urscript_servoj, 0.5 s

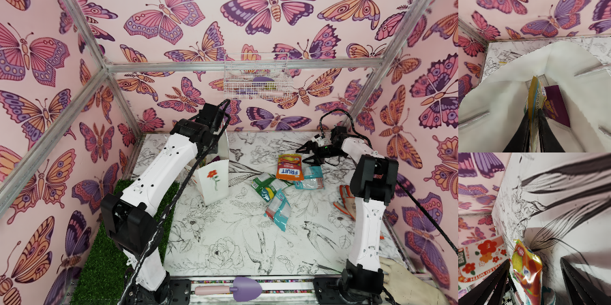R joints -11 147 121 -52 -49 12, 540 -287 41, 29 72 -63, -17 -61 -78, 77. L joints -27 105 108 -62 -23 -21, 427 170 256, 58 15 -80, 6 -99 -14, 12. Camera -52 69 798, 64 0 -77, -1 -100 -1
servoj([-0.1912, 2.5666, 2.1051, -0.9024, -0.8468, 0.2098]) # right
rq_move(45) # right
servoj([-0.4651, 1.8394, 1.8770, -1.0898, -0.4099, -0.3593]) # left
rq_move(222) # left

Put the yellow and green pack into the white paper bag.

servoj([-0.1888, 2.5762, 2.0863, -0.9427, -0.8514, 0.2068]) # right
servoj([-0.4549, 1.8584, 1.7870, -1.0460, -0.4318, -0.4012]) # left
rq_move(235) # left
